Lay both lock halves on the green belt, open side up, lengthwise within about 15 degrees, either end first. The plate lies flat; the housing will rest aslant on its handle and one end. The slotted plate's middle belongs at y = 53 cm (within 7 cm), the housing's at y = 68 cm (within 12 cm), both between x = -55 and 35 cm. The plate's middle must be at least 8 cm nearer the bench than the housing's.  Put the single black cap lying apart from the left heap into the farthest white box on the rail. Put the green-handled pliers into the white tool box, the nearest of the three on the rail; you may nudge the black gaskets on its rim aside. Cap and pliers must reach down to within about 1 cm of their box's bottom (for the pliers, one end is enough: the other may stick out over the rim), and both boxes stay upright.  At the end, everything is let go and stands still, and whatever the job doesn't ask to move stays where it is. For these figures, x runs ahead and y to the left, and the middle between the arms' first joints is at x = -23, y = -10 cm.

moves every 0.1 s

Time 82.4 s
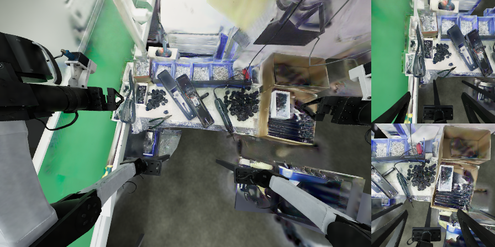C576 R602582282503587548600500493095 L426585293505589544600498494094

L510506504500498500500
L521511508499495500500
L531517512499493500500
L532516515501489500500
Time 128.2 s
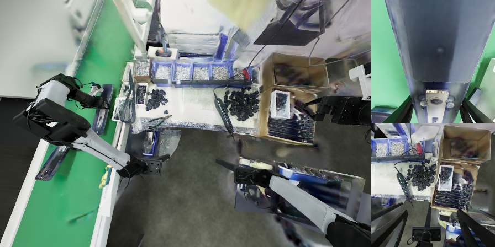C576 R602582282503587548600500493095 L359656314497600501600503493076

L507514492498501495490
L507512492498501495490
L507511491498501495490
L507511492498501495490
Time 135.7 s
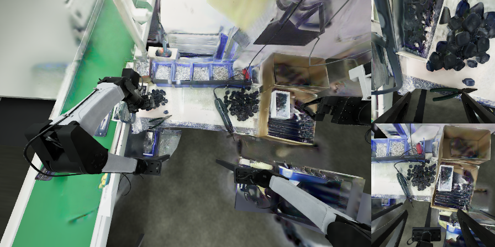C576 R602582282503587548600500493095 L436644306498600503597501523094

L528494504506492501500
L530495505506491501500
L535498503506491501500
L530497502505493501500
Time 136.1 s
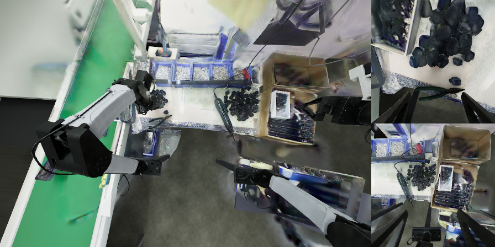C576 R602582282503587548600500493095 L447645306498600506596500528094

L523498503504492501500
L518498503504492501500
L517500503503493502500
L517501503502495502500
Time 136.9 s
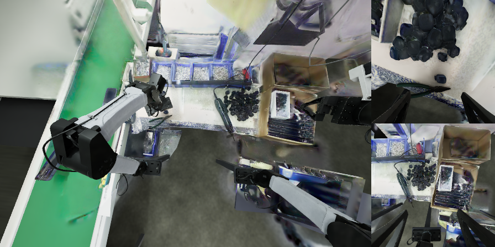C576 R602582282503587548600500493095 L457646305497600509593500536094

L509499504502498502500
L510499504502498502500
L507498504
L503496505
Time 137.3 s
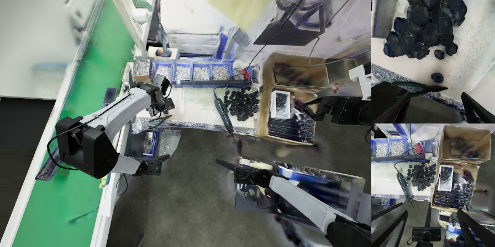C576 R602582282503587548600500493095 L459647305496600509593500538094

L501495506
L500495506
L501495506
L501495506
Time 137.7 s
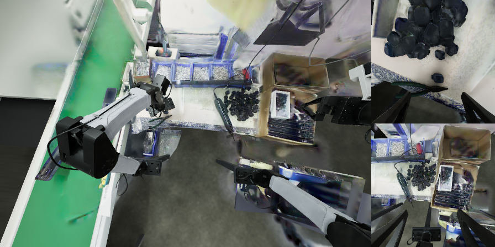C576 R602582282503587548600500493095 L459647305496599509592501538094

L501495506
L501496504
L500498501
hold
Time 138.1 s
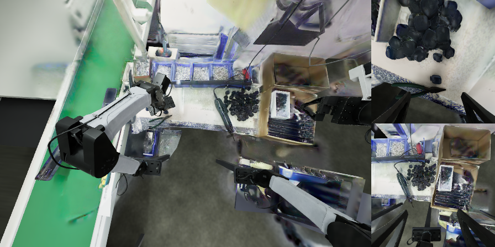C576 R602582282503587548600500493095 L460646306495599511592500538094

hold
hold
L500506498499502500460
L501511497499504500460
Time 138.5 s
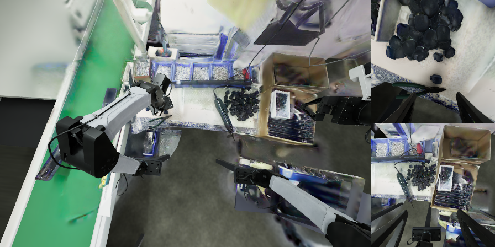C576 R602582282503587548600500493095 L459646306495599511592501538065

L501518497499505500478
L501524496499505500500
L500521496499504500500
L500519497500503499500
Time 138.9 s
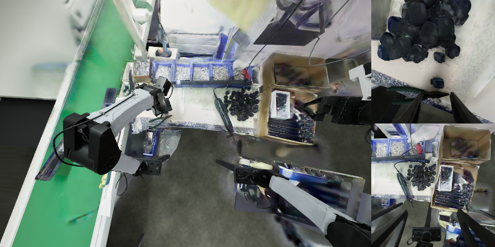C576 R602582282503587548600500493095 L459651305494599509593502536053

L501516499501503499500
L501516499
L501513499
L501513499
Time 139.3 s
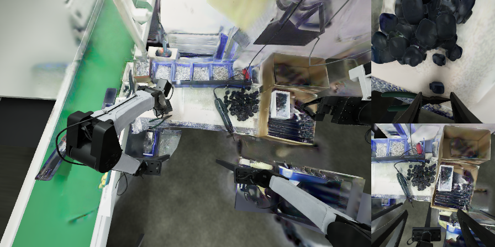C576 R602582282503587548600500493095 L460654306495599510593501536053

L501513499
L501514499
L500515498
L500513498
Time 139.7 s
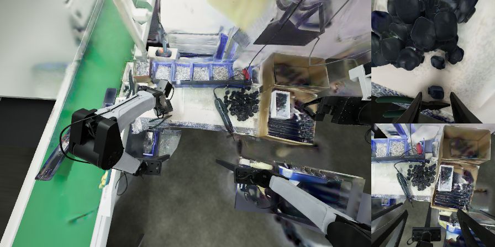C576 R602582282503587548600500493095 L460657307495599511593501536053

L500510497
L500508497
L499507496
L499507495
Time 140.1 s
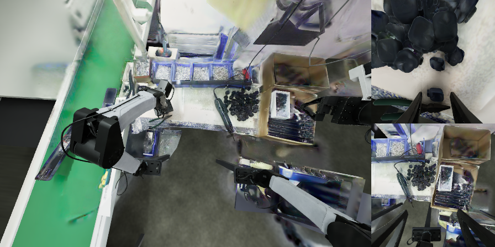C576 R602582282503587548600500493095 L460658307495599511593501536053

L499506495
L499506495
L500505496
L500503497
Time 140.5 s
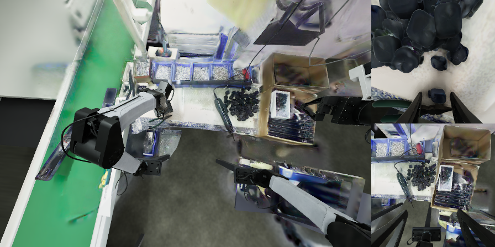C576 R602582282503587548600500493095 L460659306495599510594501535053

hold
hold
hold
hold
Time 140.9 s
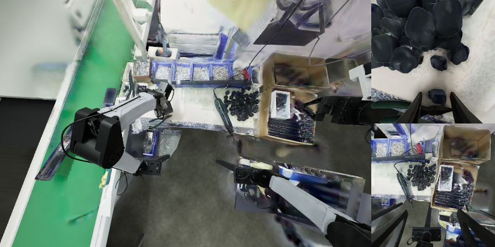C576 R602582282503587548600500493095 L460659306495599510594501534053

hold
hold
hold
L500500500500500500460
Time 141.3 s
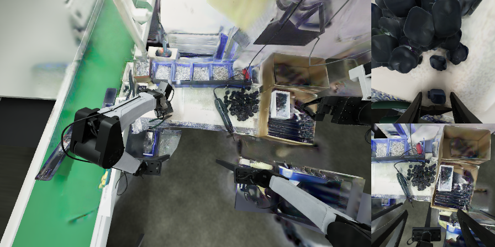C576 R602582282503587548600500493095 L460659306495599510594501534043

L500500500500500500460
L500500500500500500467
L500500500500500500471
L499500500500500500471
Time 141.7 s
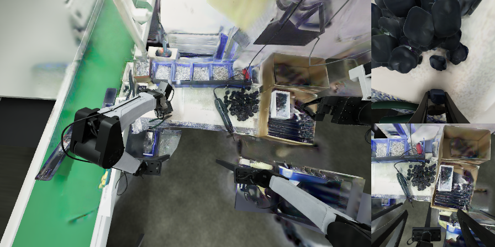C576 R602582282503587548600500493095 L460659306496599510594501534030

L500500500500500500471
L500494500
L500488500
L500477500
L499467500
L501457503
L501451504
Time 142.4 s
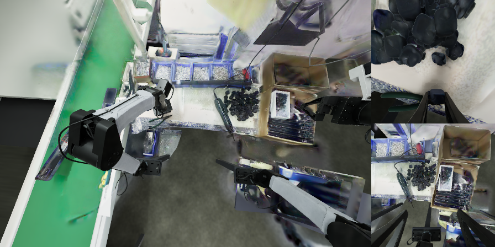C576 R602582282503587548600500493095 L460654306495599509594502534030

L501462503
L500475500
L499485498
L499488500
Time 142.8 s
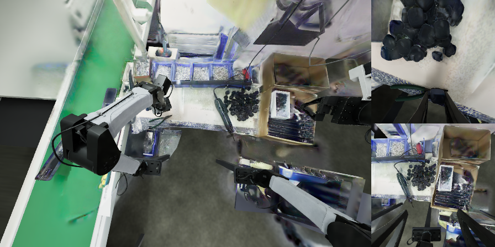C576 R602582282503587548600500493095 L460649305495600508594502534030

L500487503
L501488504
L501489505
L501494503
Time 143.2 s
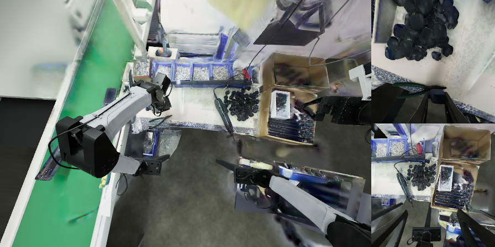C576 R602582282503587548600500493095 L460646306495599510594501534030

hold
hold
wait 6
L490498505500496498490
L480495510501492496490
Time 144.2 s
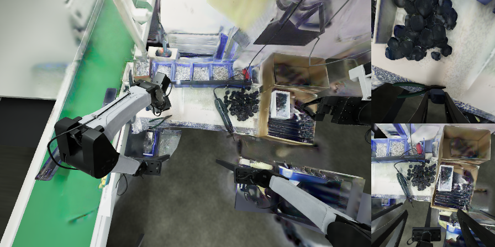C576 R602582282503587548600500493095 L459645306496599510594500535030

L469491516503489494490
L463488519504486493490
L465485520505487492490
L467483522506488491490
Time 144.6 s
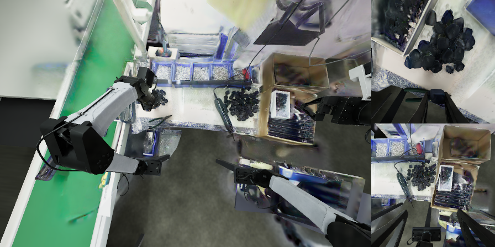C576 R602582282503587548600500493095 L447643312501599511587494550030

L468482522506488491490
L468483521506488491490
L468484520506488491490
L467487519505488491490
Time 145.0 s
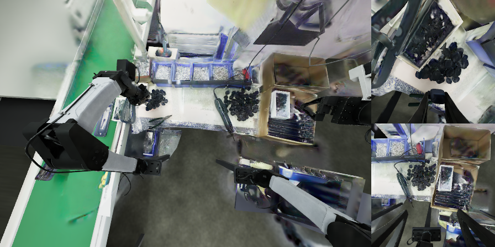C576 R602582282503587548600500493095 L435638319507598519577483561030

L468489518504488491490
L468491520503488491490
L469496521502487490490
L471500520501487490490
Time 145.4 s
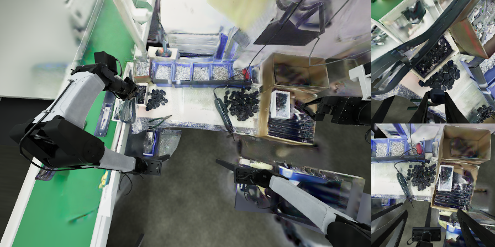C576 R602582282503587548600500493095 L422632326511596526566474570030

L471502521501486489490
L472501524501485489490
L475501524501486490490
L476503527501485489490
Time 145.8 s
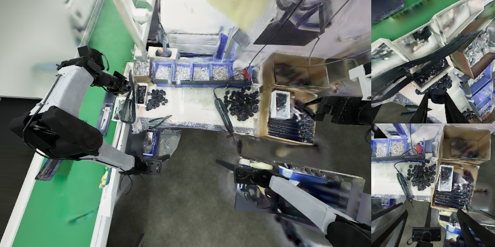C576 R602582282503587548600500493095 L412630334515594531554466577030

L477505529501484488490
L479506528501485489490
L479509530501484489490
L481510532501483488490
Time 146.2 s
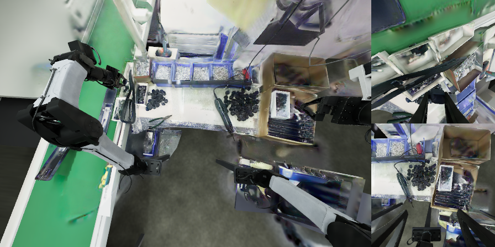C576 R602582282503587548600500493095 L404630343517591537539459583030

L482510533501484488490
L484513534501484488490
L485515536501484488490
L486516537501484488490
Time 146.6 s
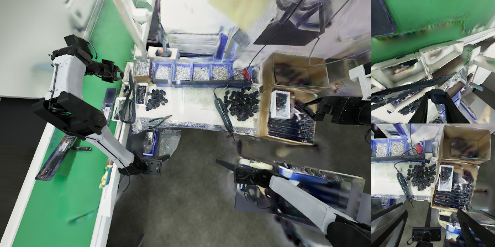C576 R602582282503587548600500493095 L399630356519588544523453585030

L489524536500485489490
L492532533499486490490
L496532524498489491490
L500535519498493493490
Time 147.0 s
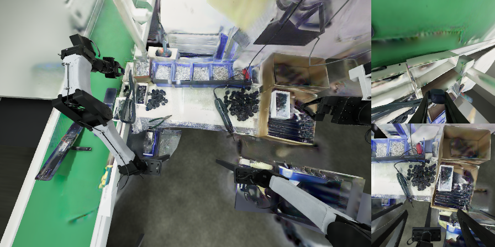C576 R602582282503587548600500493095 L396637366520586547510451587030

L502533515499495495490
L503530515500496496490
L501528516501497497490
L502527515
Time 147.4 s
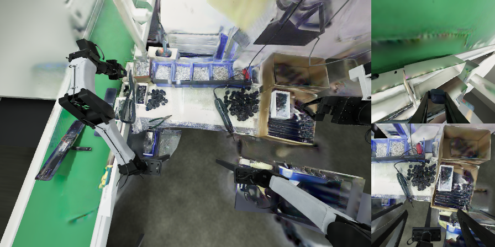C576 R602582282503587548600500493095 L395643368520586546505452587030

L503525514
L504519511
L504516510
L503516510
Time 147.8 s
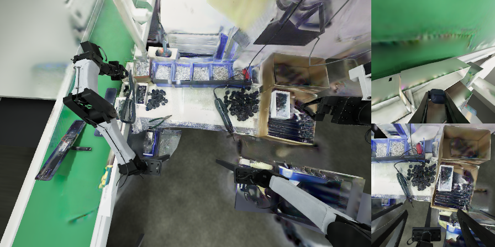C576 R602582282503587548600500493095 L395646369520586547505452587030

L503518511
L503521511
L504522510
L504519508
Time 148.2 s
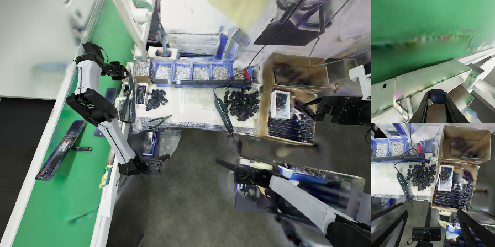C576 R602582282503587548600500493095 L395649371520586547505451587030

L504515507
L503512507
L503511506
L503512506
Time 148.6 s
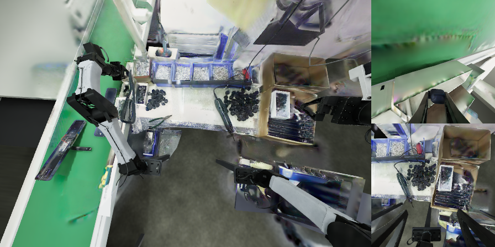C576 R602582282503587548600500493095 L395649371520586547505451587030

L503513505
L503512504
L503508503
L501501502
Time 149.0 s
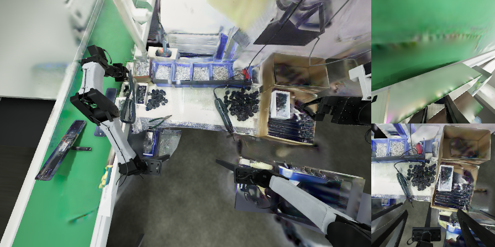C576 R602582282503587548600500493095 L396653372521586546504452588030

L500496502
L499496501
L499496500
L499497500
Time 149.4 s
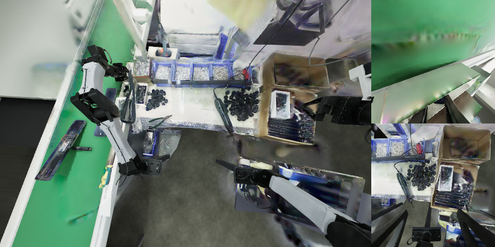C576 R602582282503587548600500493095 L396653373521586547504451587030

L500497499
L500497499
L500497499
L500497499
L500498499
L500498499500500501514
L500498499500500501511
L500498499500500501509
L500497500
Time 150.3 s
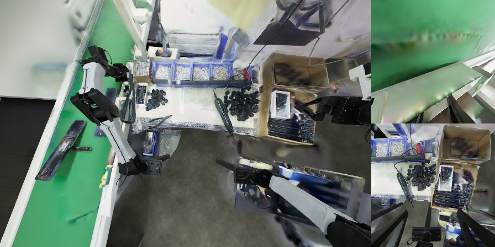C576 R602582282503587548600500493095 L396654372521586547504452587040

L499495500
L499495501
L499495501
L499495500
L500495501
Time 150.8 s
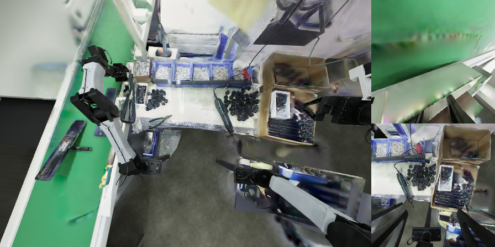C576 R602582282503587548600500493095 L396653372521586547504451587040

L500496500
hold
hold
L500503499
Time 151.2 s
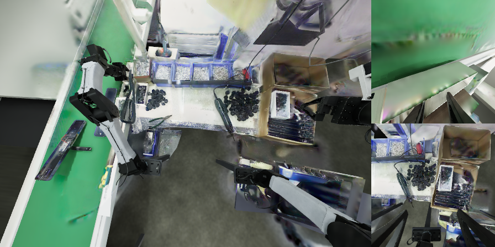C576 R602582282503587548600500493095 L396652373521585548504451587040

L500503499
L500503500
L500502500
L500502500
L500502500
L500502500
L500502500
L498491495
L496479490
L496461479499503500500
L496443470500506501500
L502447465499513504500
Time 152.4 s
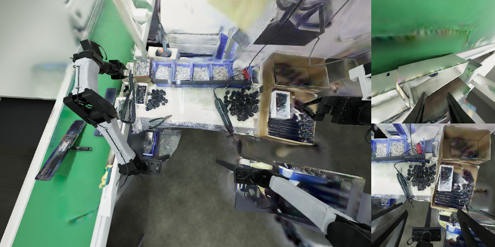C576 R602582282503587548600500493095 L397641368521586547508451587040

L506461463498519505500
L513484463496524505500
L518502464494526505500
L520507464494527505500
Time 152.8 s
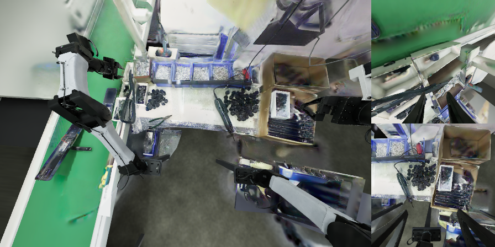C576 R602582282503587548600500493095 L399633359524588540529454584040

L520501467497528505500
L519494469500528506500
L520491471502528506500
L521493471503529506500
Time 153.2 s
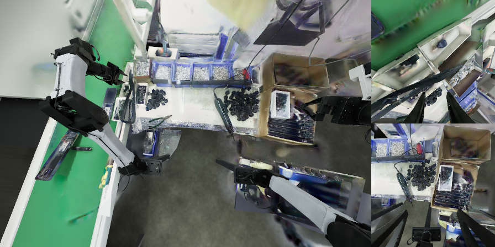C576 R602582282503587548600500493095 L404633349528591532553458574040

L522496472503529506500
L521499473504529506500
L521500474504529506500
L520500475505528506500
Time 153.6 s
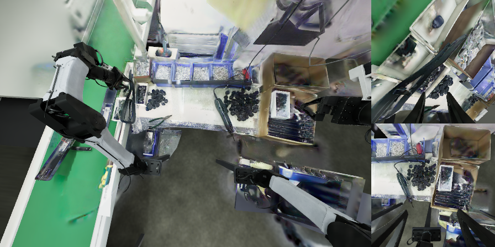C576 R602582282503587548600500493095 L410633340530592525573461556040

L519500477507528506500
L518501476507528506500
L517501477508528506500
L517502478508528506500
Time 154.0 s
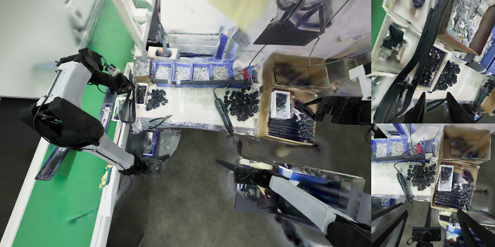C576 R602582282503587548600500493095 L416633331532593521587463532040

L518503477508528506500
L518504477508528506500
L518505477509528506500
L517506477509527506500
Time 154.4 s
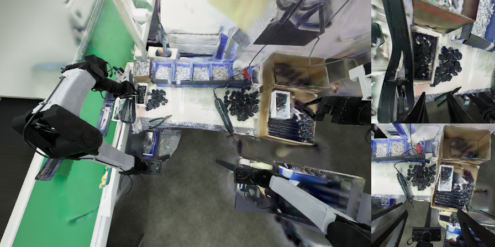C576 R602582282503587548600500493095 L422635323532593518594466505040

L517507477509527505500
L517507477510527505500
L517507478510527505500
L517507477510528505500
